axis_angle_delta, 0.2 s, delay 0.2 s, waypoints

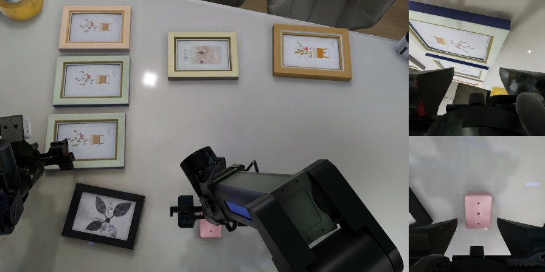R 278 -60 38, 1 4 -100, -5 100 4, 65. L 411 281 65, 72 -10 -68, -9 97 -23, 66. Camera 153 -13 846, 35 -3 -94, 2 -100 4

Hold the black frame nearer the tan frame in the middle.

right position: 0.1 -3.0 3.0; rotation: 0.18 -0.90 0.40 10.5; gripper: 4.2
left position: -2.9 -6.1 0.0; rotation: 0.04 0.98 -0.17 9.8; gripper: 6.6
